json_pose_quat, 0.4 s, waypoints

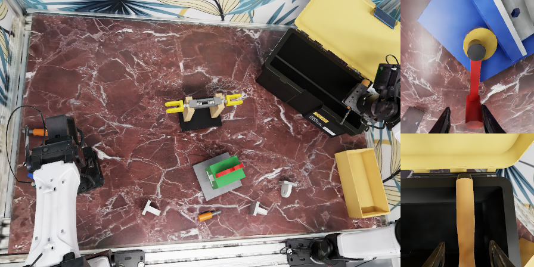R 426 -413 149, 40 -36 -84, -63 -78 3, 52. L 240 333 63, 0 -15 -99, 96 28 -4, 37. Camera 153 197 857, 23 -18 -96, -4 -98 17
{"right": {"position": [0.426, -0.413, 0.149], "rotation": [0.108, 0.906, -0.315, 0.260], "gripper": 0.052}, "left": {"position": [0.240, 0.333, 0.063], "rotation": [0.045, 0.596, 0.800, -0.059], "gripper": 0.037}}

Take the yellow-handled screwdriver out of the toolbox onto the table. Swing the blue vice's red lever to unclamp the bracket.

{"right": {"position": [0.439, -0.423, 0.144], "rotation": [0.115, 0.894, -0.317, 0.296], "gripper": 0.051}, "left": {"position": [0.248, 0.334, 0.056], "rotation": [0.055, 0.604, 0.794, -0.053], "gripper": 0.036}}
